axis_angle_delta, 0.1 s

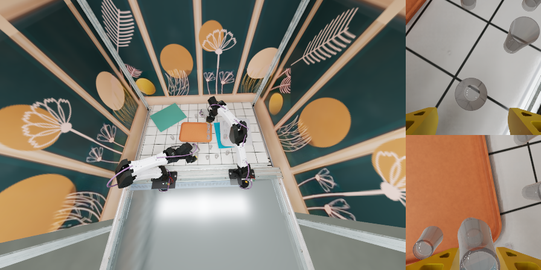R 451 -62 134, 19 36 -91, 96 -25 10, 25. L 138 63 100, 29 -51 -81, -87 -50 0, 51. Camera -167 -11 946, 49 0 -87, -3 -100 -2

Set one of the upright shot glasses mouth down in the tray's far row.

right position: -0.2 -0.1 -0.1; rotation: -0.12 0.82 -0.56 0.3; gripper: 1.1
left position: 0.0 0.0 0.0; gripper: 5.2
